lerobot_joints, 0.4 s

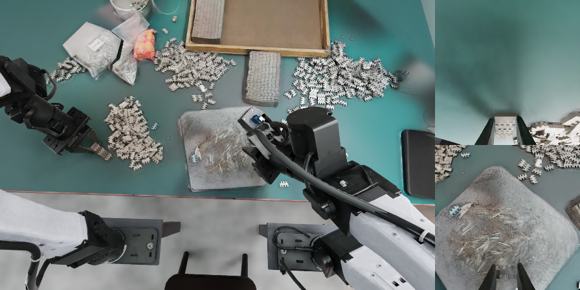R joints 26 59 19 -9 -18 -19, 216 -70 70, 44 55 -71, 78 -62 0, 19. L joints 27 104 57 -56 9 -31, 225 317 14, -13 -23 -97, 86 -51 0, 20. Camera 64 -15 573, 29 3 -96, 3 -100 -3
{"right_j1.pos": 25.5, "right_j2.pos": 58.7, "right_j3.pos": 19.1, "right_j4.pos": -9.1, "right_j5.pos": -17.7, "right_j6.pos": -19.0, "right_grip.pos": 21, "left_j1.pos": 26.6, "left_j2.pos": 103.9, "left_j3.pos": 57.0, "left_j4.pos": -56.4, "left_j5.pos": 8.7, "left_j6.pos": -31.1, "left_grip.pos": 22}

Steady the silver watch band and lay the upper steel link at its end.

{"right_j1.pos": 54.9, "right_j2.pos": 77.0, "right_j3.pos": 33.3, "right_j4.pos": -3.0, "right_j5.pos": 2.8, "right_j6.pos": 3.0, "right_grip.pos": 14, "left_j1.pos": 29.1, "left_j2.pos": 101.8, "left_j3.pos": 55.7, "left_j4.pos": -56.6, "left_j5.pos": 7.1, "left_j6.pos": -28.6, "left_grip.pos": 15}
